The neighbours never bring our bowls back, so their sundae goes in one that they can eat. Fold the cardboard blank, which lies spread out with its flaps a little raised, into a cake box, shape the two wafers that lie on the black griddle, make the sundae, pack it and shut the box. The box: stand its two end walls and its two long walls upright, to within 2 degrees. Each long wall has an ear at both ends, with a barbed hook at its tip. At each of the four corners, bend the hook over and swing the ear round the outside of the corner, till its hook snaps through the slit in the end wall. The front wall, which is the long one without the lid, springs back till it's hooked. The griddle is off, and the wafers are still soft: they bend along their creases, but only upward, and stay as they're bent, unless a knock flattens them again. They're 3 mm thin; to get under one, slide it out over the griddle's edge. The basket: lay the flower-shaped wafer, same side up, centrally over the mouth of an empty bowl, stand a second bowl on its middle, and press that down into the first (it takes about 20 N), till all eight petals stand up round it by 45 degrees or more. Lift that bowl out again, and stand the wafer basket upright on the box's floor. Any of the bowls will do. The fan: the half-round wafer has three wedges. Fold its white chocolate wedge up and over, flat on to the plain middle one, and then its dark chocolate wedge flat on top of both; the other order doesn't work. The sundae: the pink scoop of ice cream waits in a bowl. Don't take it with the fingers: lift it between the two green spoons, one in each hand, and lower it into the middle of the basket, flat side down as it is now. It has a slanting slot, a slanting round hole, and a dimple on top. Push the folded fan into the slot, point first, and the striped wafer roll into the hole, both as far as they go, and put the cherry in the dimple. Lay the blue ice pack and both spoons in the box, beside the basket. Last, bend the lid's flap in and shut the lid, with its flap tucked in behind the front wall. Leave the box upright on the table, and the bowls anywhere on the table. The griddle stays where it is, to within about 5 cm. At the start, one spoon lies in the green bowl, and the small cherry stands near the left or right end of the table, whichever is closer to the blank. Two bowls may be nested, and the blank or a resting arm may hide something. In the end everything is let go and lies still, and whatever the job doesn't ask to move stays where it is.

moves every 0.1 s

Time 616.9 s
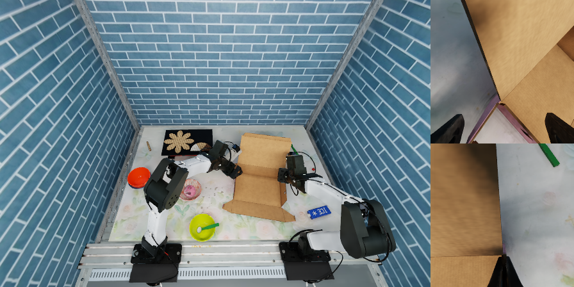C550 R589703372508578562599501485005 L530703379565571527559475424092

R499495506503501500496 L503485487505500498500
R499495506503501500496 L504487478505499500500
R499495506503501500496 L506482477508497501500
R500495506503501500496 L511480485510492503493
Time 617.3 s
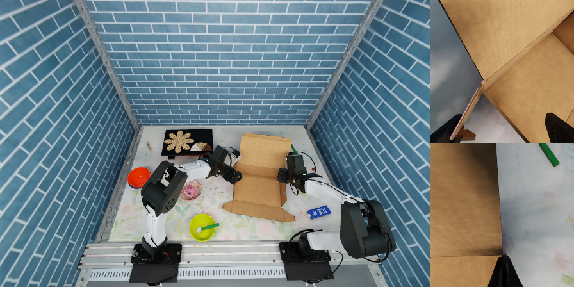C550 R589703372508578562599501485005 L530706372562573528561477425091

R500495506503501500496 L514481492511486505493
R499495506503501500496 L515482502511481505491
R499494506503501500496 L516483507510479505494
R499494507503501500496 L516482508508478503492
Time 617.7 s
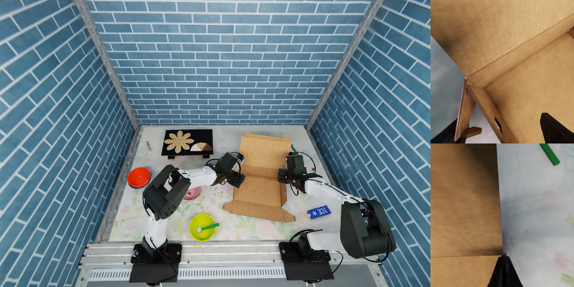C550 R589704371508579561599501485005 L532707370551576540573487433081

R500494507504501500496 L515481510506477503495
R499494507504501500496 L513484512505475503493
R499494507504501500496 L510489511504475504495
R499494507504501500496 L499491508503488503500
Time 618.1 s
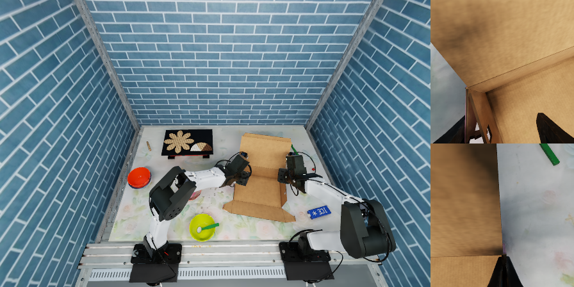C550 R589704371508579561599501485005 L536705373536577553587493451073

R499494507504500500496 L492489506503502501500
R499494507504500500496 L490489505503507500500
R499494507504500500496 L490488504503513500500
R499494507504501500496 L491483506504517500500
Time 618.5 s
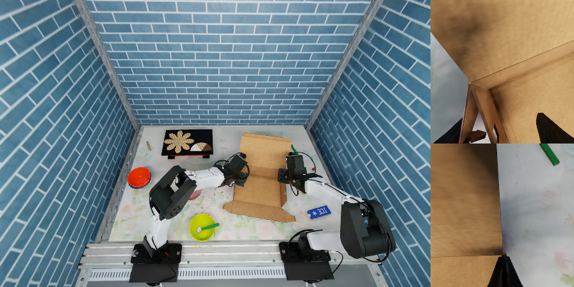C550 R589704371508579561599501485005 L534708373537579549584494446072

R499494507504501500496 L495479509506516500494
R499494507503501500496 L498478511506513501494
R500494507503501500496 L501481510506510502500
R500494506503501500496 L503483511505508502500
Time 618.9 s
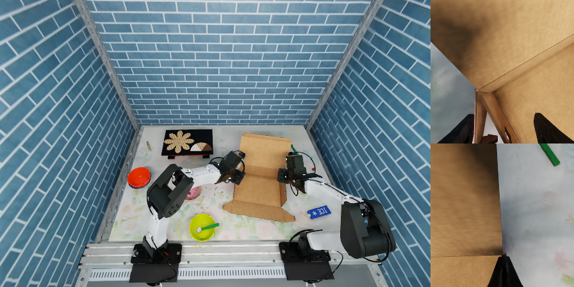C550 R589704372508578562599501486005 L532707374542578546578495437067

R500494506503501500496 L502484513505506503500
R500494506503501500496 L500488512504505503500
R500494506503501500496 L498493508503503504500
R500494506503501500496 L497498505501502504500
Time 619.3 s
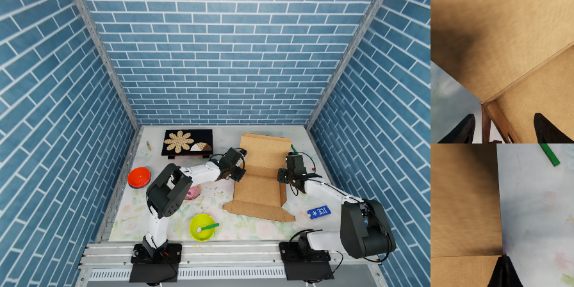C550 R588704372508578562599501486005 L533703377544577547575498433067

R500495506503501500496 L497499504501501503500
R501495506 L498498504
R501495505 L498497505
R501495505 L498497505
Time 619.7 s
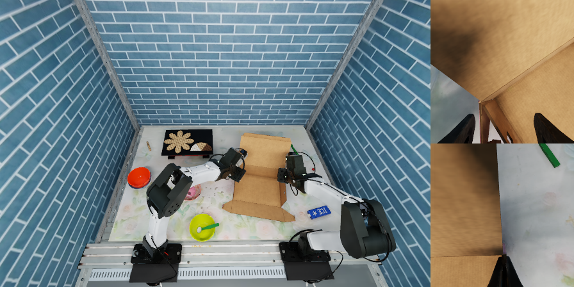C550 R588703372508578562599501486005 L533704376544577546574498433067

R501496505 L498497505
R501496504 L498497505
R501496504 L498497505
R501496504 L498497504
R501496504 L498498503
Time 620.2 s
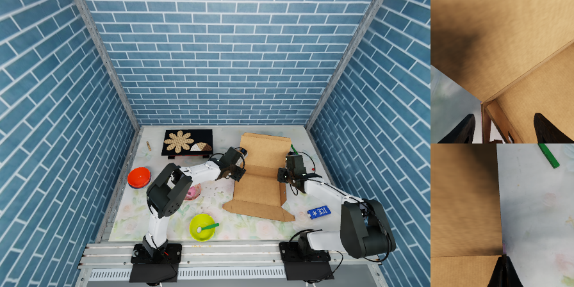C550 R588703372508578563599501486005 L533703377544577547574499432067

R501496504 L498500502
R501496504 L498500501
R501496504 L499500502
R501496504 L499500502
R501496504 L499500502
R500496504 L498500501
R501496503 L498499501
R500497503 L499500501
